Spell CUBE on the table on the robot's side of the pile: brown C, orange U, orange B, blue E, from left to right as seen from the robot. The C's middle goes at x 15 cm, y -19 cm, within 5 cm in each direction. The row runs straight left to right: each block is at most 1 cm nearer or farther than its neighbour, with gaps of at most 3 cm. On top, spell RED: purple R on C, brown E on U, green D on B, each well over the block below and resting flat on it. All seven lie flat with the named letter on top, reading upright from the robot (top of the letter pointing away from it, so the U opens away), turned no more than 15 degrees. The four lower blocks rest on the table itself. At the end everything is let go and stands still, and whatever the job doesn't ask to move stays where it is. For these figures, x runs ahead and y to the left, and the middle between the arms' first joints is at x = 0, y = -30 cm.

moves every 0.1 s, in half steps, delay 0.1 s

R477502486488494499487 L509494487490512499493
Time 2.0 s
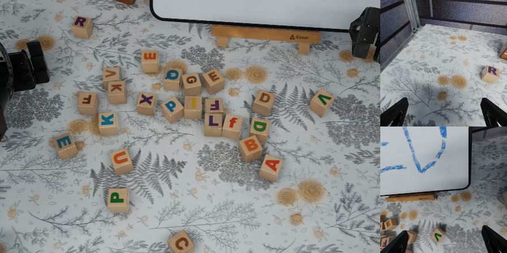C560 R565638367489563577597524495095 L420664383489544589599498513095

R455504474476488500487 L518488474478524498493
R417516451457478496480 L543478442452554500489
R390522438445472493487 L561470418432578504492
R378546421432468484480 L579488392413598514488
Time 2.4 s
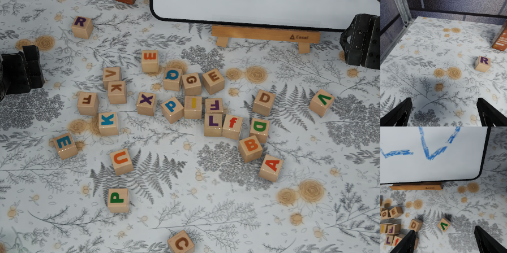C560 R556640363483572567597522501074 L422661379500554584600499501083

R383566408426468477487 L590526363398608523492
R393576403425468467480 L594564335387614538489
R401576401428466460486 L588572319388614550492
R415570409438468459492 L580568322401612559495
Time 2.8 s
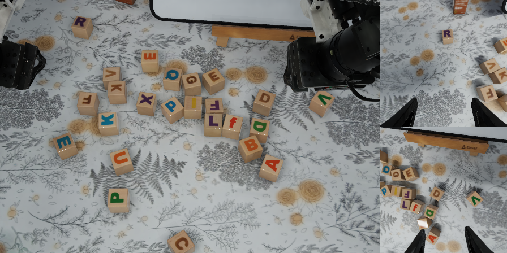C560 R533649352480592534597515517048 L433657369523583552589504455069

R428564418446470459500 L559556332416604566500
R454560436459478464500 L528546363439582562500
R469558451469484471500 L509536395457564556500
R495544468482494480500 L488528433473538539500
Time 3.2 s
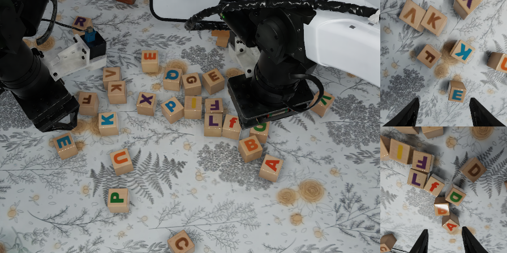C560 R518662341493600506594504533044 L446666348511599508553501415066

R505530484491498487500 L480522462484520524500
R507516493497502492500 L480518478489508513500
R508516495497502492500 L484518481491504509500
R507516493497502492500 L488516483491502507500
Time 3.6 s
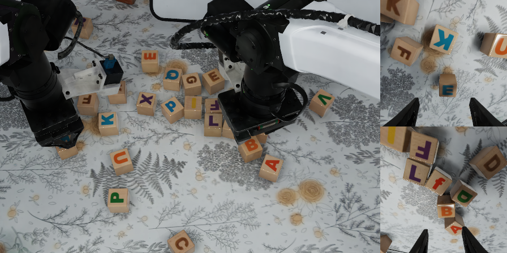C560 R517666339498600502594501535044 L446669343501600502542501409066

R507512493497502492500 L491512485490500505500
R507512491495500494500 L491510485492500505500
R507512491495500494500 L492508483492500505500
R507510491495500494500 L492506483492500505500
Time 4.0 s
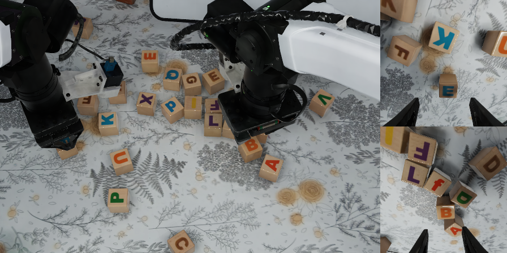C560 R517667339498600502594501534044 L445670343500600501542501409066

R507510491495500494500 L492506483492500503500
R507508491495500494500 L493504485492500503500
R505506493497500494500 L495504484492500503500
R503504494 L495502488494500503500
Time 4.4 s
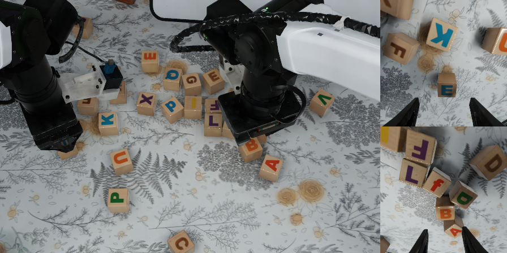C560 R517668339499600502594500534044 L445670342499600500542500409066

R504502496 L497502494
R504500498
hold
hold
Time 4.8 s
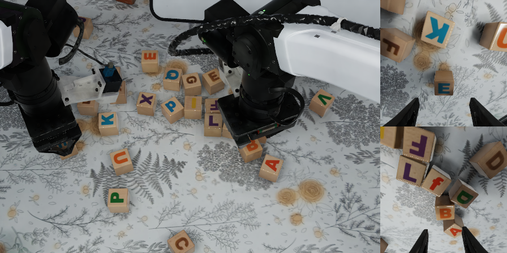C560 R518668338501600501594499535044 L444671341498600498542499409066

hold
hold
R502506502500502502492 L502506502500506500500
R504514502500502500492 L502512504500512500500
R502524502500502502495 L502530504502512500500
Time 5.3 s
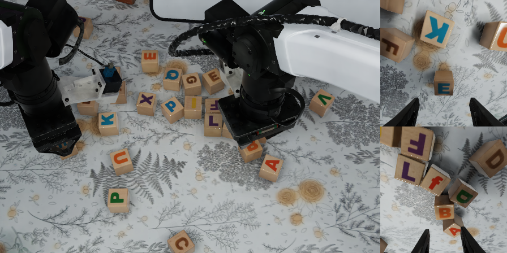C560 R518669338501600500594499535039 L444671341498600497541498409066

R498528504 L500548504502508498500
R495524509 L501548506504506498500
R493518509 L505540514506504497500
R491508511 L508524517508502497484
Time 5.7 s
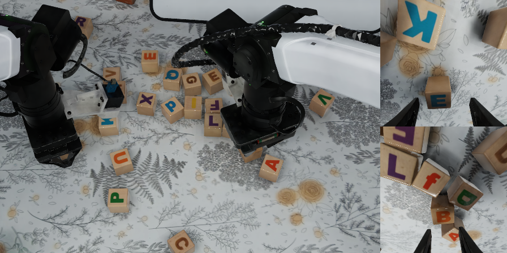C560 R519672336502600499594498534037 L444678339497600495538496408066

R493504509 L508516517508502497484
R493502509 L505508514506500497491
R495502507 L503504512
R495502507 L503502510
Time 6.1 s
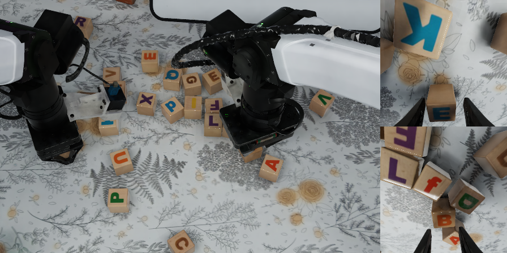C560 R519673337502600500594498534037 L444680340497600496538498407051

R495502507 L503502508
R496502504 L505502506
R496500502 L503500506
L503500506
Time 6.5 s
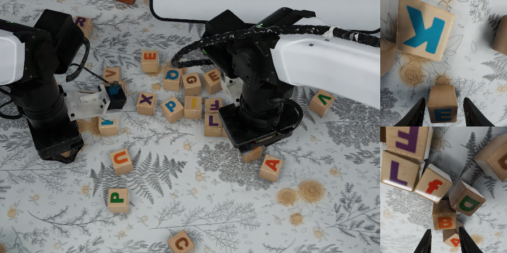C560 R518673337501600501594499534037 L444680341498600497538498407051

hold
hold
hold
hold
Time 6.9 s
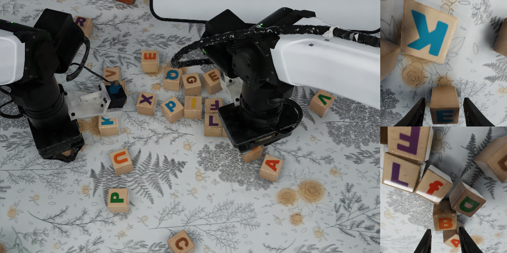C560 R518673338501600501594499534036 L444680341498600498538499407051

hold
R500508502
R500516502500498500500
R500524502
R502532500
R500528500
R498520502
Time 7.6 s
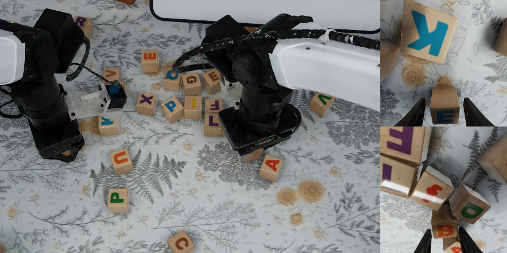C560 R519676337501600500594499534036 L444680341498600498538499407051

R496510504
R498504504
hold
hold
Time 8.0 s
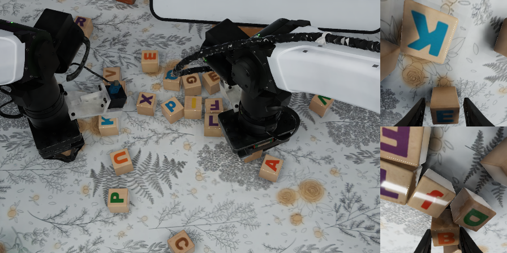C560 R518678338501600501594499534036 L444680341498600498538499407051

hold
hold
hold
hold
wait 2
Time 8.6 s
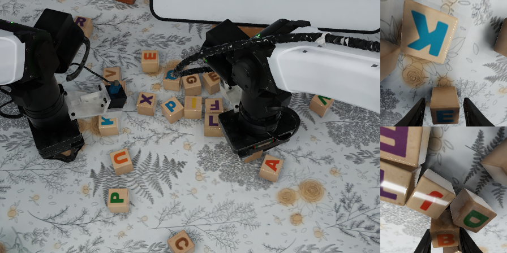C560 R518678338501600501594499535036 L444680341498600498538499407051

R500500500500500500482
R500498500500500500482
R500500500500500500489
R500502500500500498490
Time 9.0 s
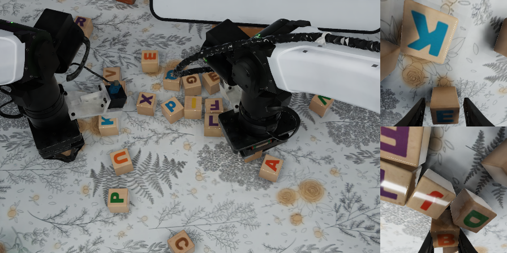C560 R518678338501600501594499535029 L444680341498600498538499407051

R500474500500500500490
R500448500
R498414500
R496382504
R486392483504510502490
R480410458502520502490
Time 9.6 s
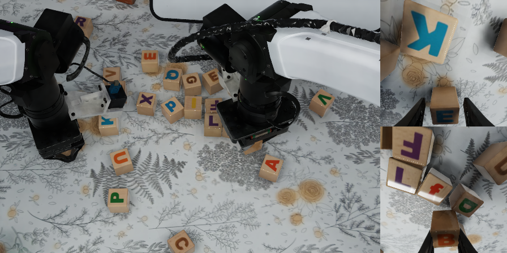C560 R518670339501600500594499535029 L444680341498600498538499407051

R467444421500538500490
R448464396500550500490
R444500393502560502490
R448526396504564502490
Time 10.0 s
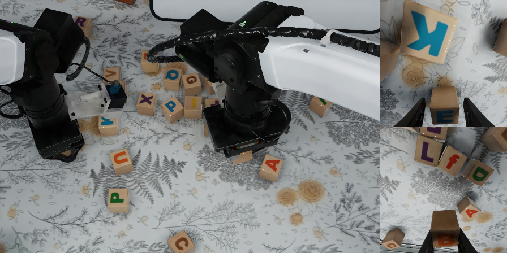C560 R511665328502600499597498523029 L444680341498600498538499407051

R457546426504560504490
R457552450509554505490
R466536481509540509490
R476526498509528509490
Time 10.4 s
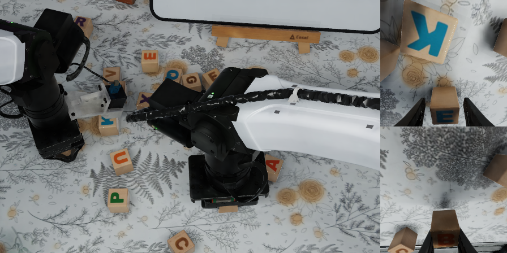C560 R507673314505600497600495501029 L444680341498600498538499407051

R482516506507518507490
R486512505505510506490
R490506503504508504490
R492502501502506502490
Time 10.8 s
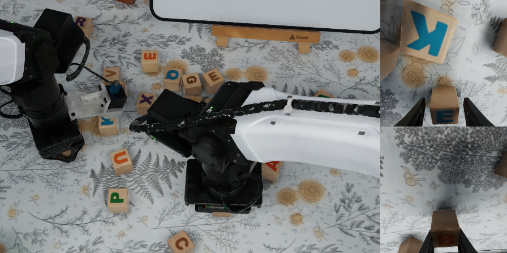C560 R505677314502600499600498493029 L444680341498600498538499407051

R494498501
R496498500
R496496500
R496496500
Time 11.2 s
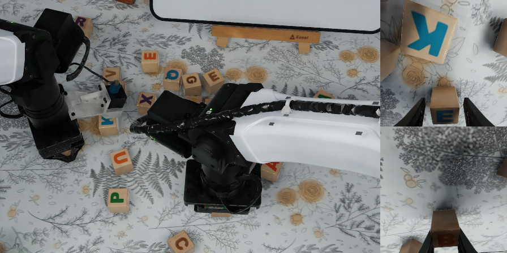C560 R505677314502600500600498492029 L444680341498600498538499407051

R496496500
R496496500
R496496500
R496496500
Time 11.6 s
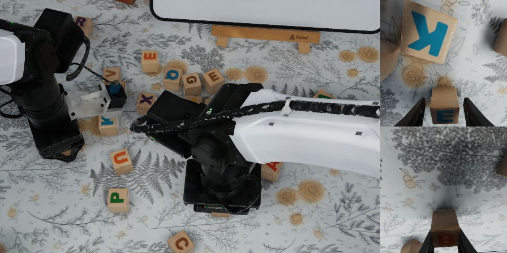C560 R505677314502600500600498490029 L444680341498600498538499407051

R496496500
R498496502
R498496502
R498496502
R498496502
R498496502
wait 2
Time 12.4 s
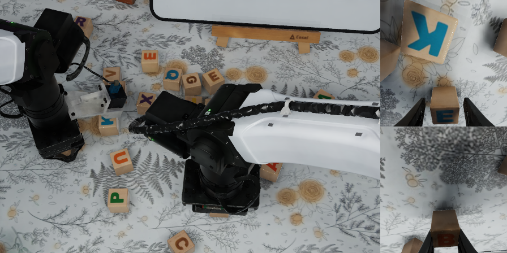C560 R504677314501600500600499490029 L444680341498600498538499407051

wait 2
R500504498
R500510496
R500510496502498500520
R500510498502500500520
R504510500500500498514
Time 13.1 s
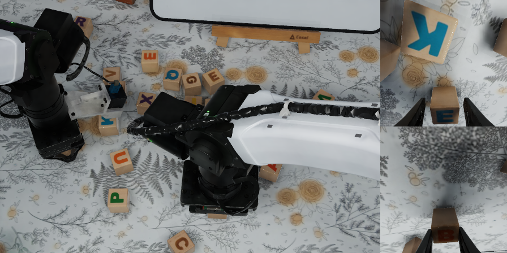C560 R504677314501600500600499491040 L444680341498600498538499407051

R506508499
R506482499 L500500500500500500467
R506456499 L500498500500500500467
R506436499 L500500500500500500482
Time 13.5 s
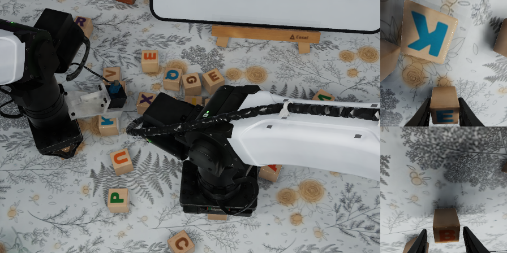C560 R503676314501600500600499491047 L444680341498600498538499407033

R506426499 L500500500500500500489
R528432518502496498500 L500480500500500500489
R548438538500490498500 L500458500500500500489
R577446571500480498500 L527416488502490500490
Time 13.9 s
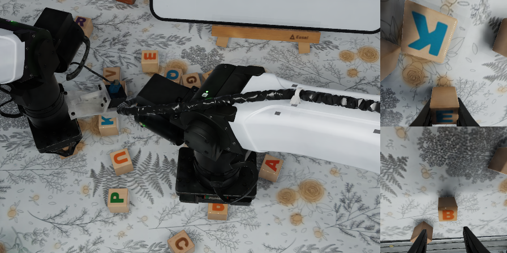C560 R503667315501600500600499492047 L444679341498600497538498407029

R598448602500472498500 L554384475502478500490
R607454615500464498500 L598402449502456500490
R605458615500456500500 L624438431498438500490
R602474611500450498500 L635480416494422503490
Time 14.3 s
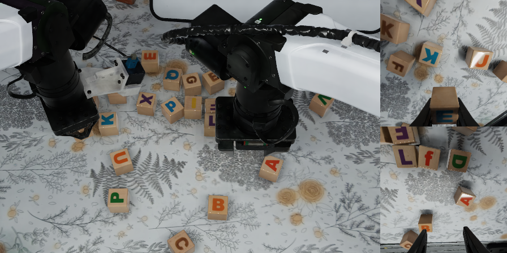C560 R517660333500600501600500497047 L457665340500600501543501410029

R600492609498448496500 L635496419492410503490
R594512602493450495500 L641498433496402502490
R587520597494452497500 L643498441498400502490
R569522576494458499500 L645496441500400502490
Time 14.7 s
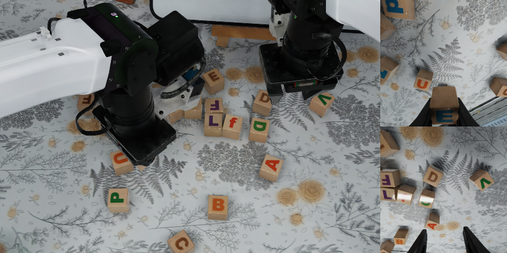C560 R533657352500600503599499514047 L481663327498600497568499427029

R554522559496462498500 L645496441502400502490
R529524530496472498500 L633502444500404502490
R511526511496480500500 L622508447500408504490
R500526502496486500500 L591524460501422506490
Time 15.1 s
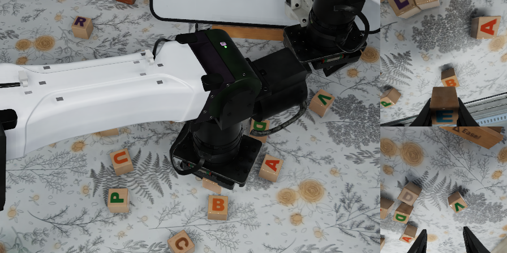C560 R542660361501600502597498526047 L508663317500600497591498459029

R500526500496492502500 L568536470501434506490
R502526498496494500500 L529542483501454506490
R502524496496496500500 L508540495503470506490
R502522496 L500544504504482502490
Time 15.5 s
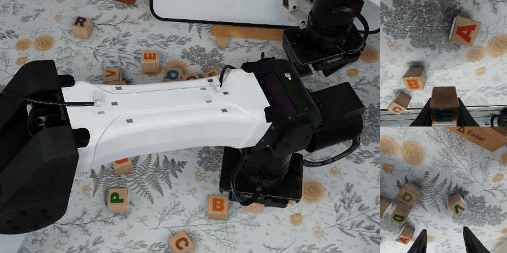C560 R542661362501600502596498529047 L519668311499600496599500484029

R502520498 L496558504504488502490
R502518498 L494562505504492504490
R500514498 L498556504504494502490
R500510498 L503540506504496502490
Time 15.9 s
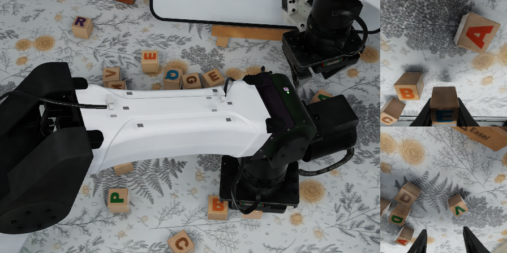C560 R542662361501600502595498530047 L519674311499600496599501489029

R500506498 L499530506504496502490
L498522504
L494518505504496504490
L492516503502496504490
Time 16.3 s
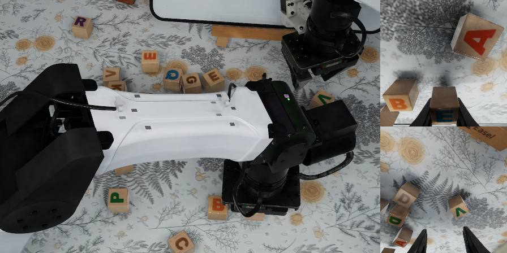C560 R542663361501600501595498531047 L520677312500600496599499489029

L490516503503496506490
L488516503503496506490
L488516503503496506490
L490514503502496504490
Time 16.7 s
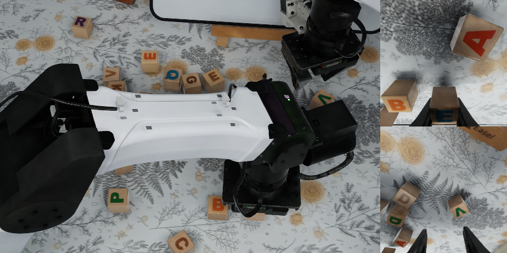C560 R542663361501600501595498531047 L520677311500600496599500489029

L492510503
L496504504
hold
hold
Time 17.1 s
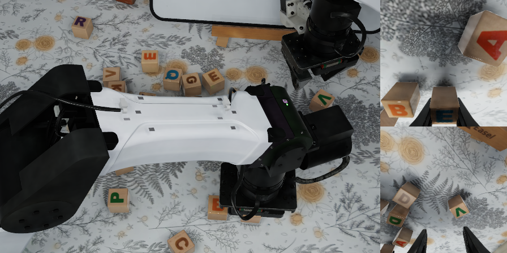C560 R542663361501600501595498531047 L519679312498600497600501491029

hold
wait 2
L500502502
L498506504
L498508504500502500514
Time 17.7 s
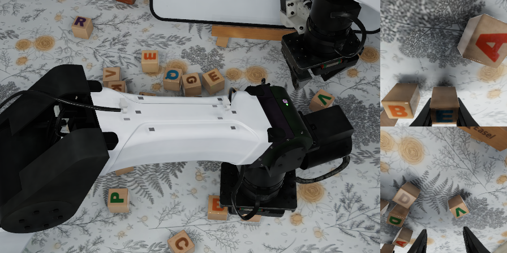C560 R542663361501600501595498531047 L519679312499600497600501491029

L498508502500502500511
L500504502500502500508
L500502502
L500476500
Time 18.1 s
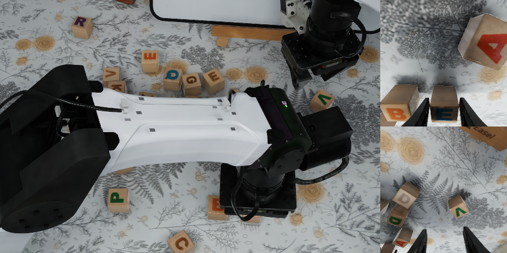C560 R542663361501600501595498531047 L519680312499600497600501491040

L500450500
L500420500
L502396502
L477408490500522500509
L450426478500540502509
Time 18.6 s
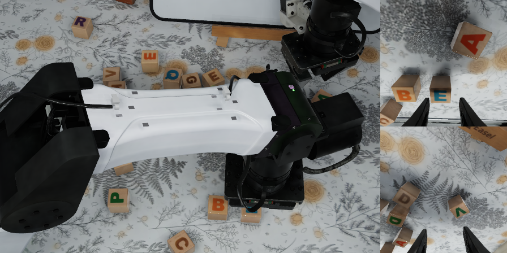C560 R542663361501600501595498531047 L521672312499600497600501490041

L410450460500576502514
L387462450500604500509
L389478446500618496505
L407490450501624490500
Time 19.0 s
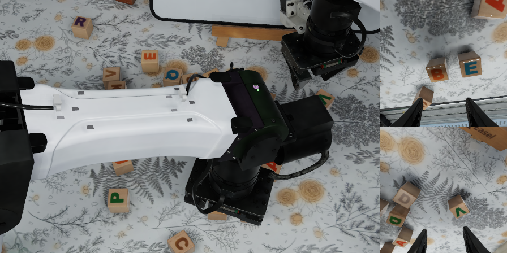C560 R542663361501600501595498531047 L505667307493600496591504460057

L438508461501608488500
L457520472501590488500
L489520487501560488500
L506518495503536488500
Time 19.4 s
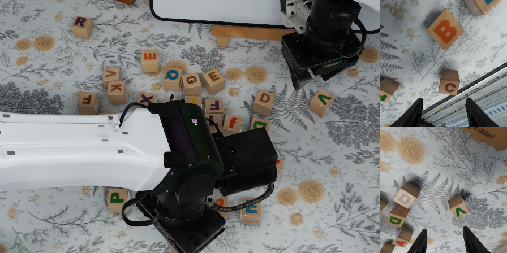C560 R542663361501600501595498531047 L490671300492600497562503422057

L518524500503522486500
L518536500503514488500
L516536499501510490500
L516532501501506492500
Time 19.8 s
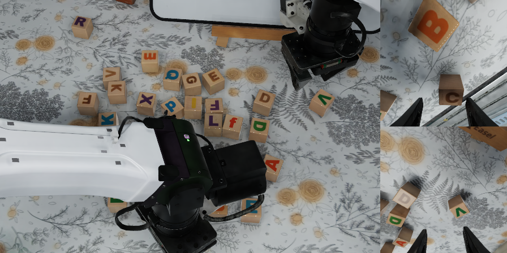C560 R542663361501600501595498531047 L490676299494600498554502416057

L518522500501506492493
L514514499499504494493
L512506499499504494500
L510502497500504496500
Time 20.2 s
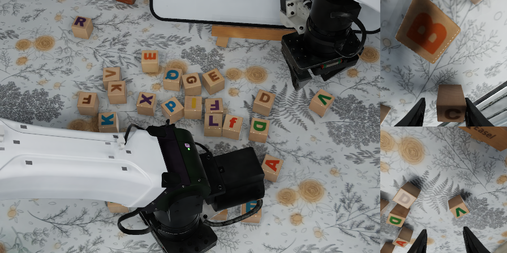C560 R542663361501600501595498531047 L491680300496600499554501416050

L508502495
L506500495
L504500496
L504500496
L504500498
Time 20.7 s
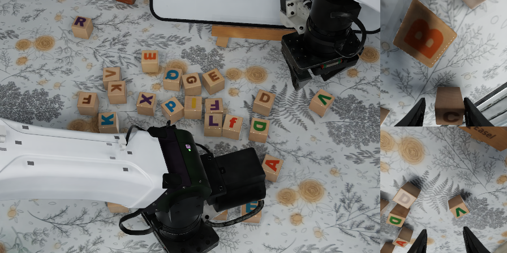C560 R542663361501600501595498531047 L491680300497600499553501415050

hold
hold
hold
L500498498498500498468
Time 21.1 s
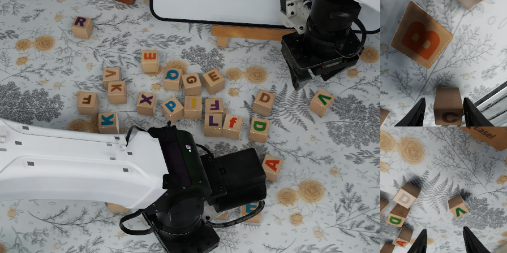C560 R542663361501600501595498531047 L492680300497600499552501415050

L500498498500500500468
L500498500500500500482
L500500500500500500489
L500478500500500500489
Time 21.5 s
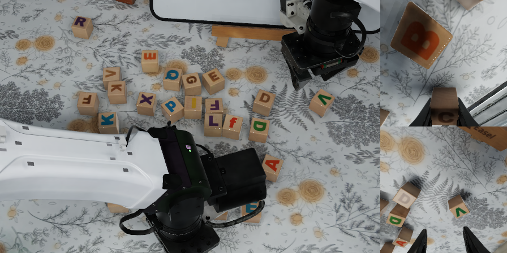C560 R542663361501600501595498531047 L492680300497600499552501415029

L500456500500500500489
L493436513500480500490
L488420525502460496490
L472412547502424496490
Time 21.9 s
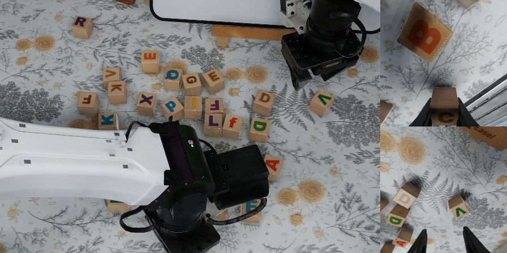C560 R542663361501600501595498531047 L491677300495600498554501416029

L457410562502394498490
L452438567500382498490
L451468561500380500490
L458496546500400500490
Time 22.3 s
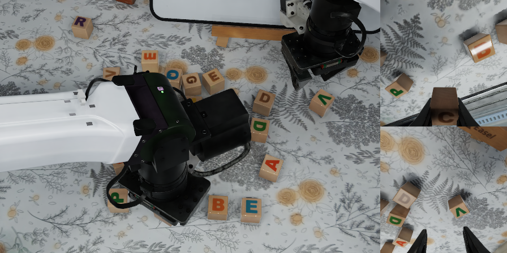C560 R542663361501600501595498531047 L487667310498600498586500449029

L467512535500416500490
L480516518500446498490
L493514513502466496490
L503526508504480496490
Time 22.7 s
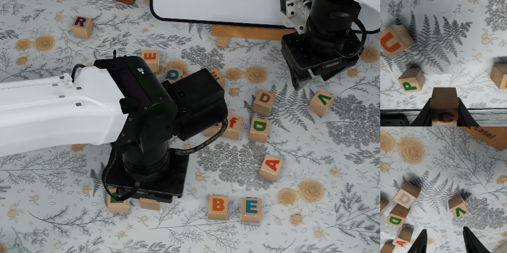C560 R542663361501600501595498531047 L482670315497600496599502483029

L505540508504488496490
L503542506502490498490
L503540508502492498490
L507526509504494498490
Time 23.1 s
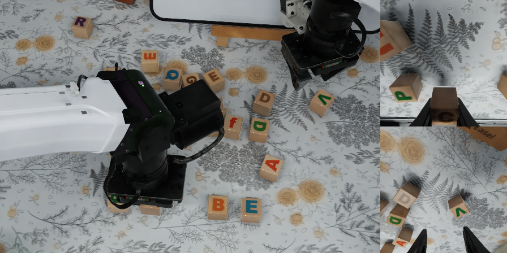C560 R542663361501600501595498531047 L481675315497600496599502487029

L505516508504494496490
L505508508502494498490
L501504506502494500490
L498500504502494500490
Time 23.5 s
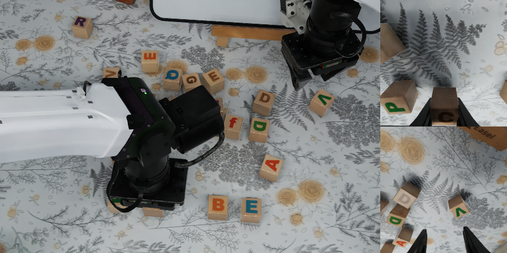C560 R542663361501600501595498531047 L482678315499600497599501487029

L498500504500494500490
L496500504500494500490
L496500504
hold
